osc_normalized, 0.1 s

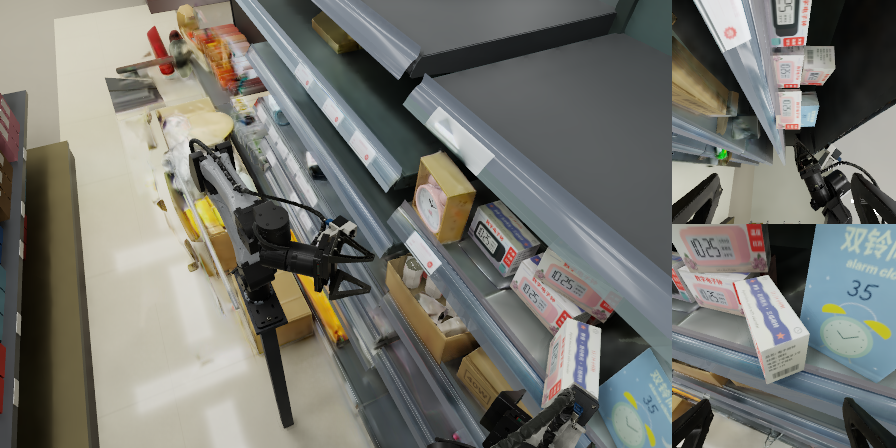R 254 -311 220, 87 31 -39, 33 -94 0, 93. L 156 32 183, 77 -64 -1, 0 -1 100, 93. Camera -91 -382 823, 28 62 -73, 91 -41 0

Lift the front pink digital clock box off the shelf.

[0.035, 0.025, 0.003, -0.023, 0.049, 0.028, -1.00, 0.000, 0.000, 0.000, 0.000, 0.000, 0.000, -1.00]
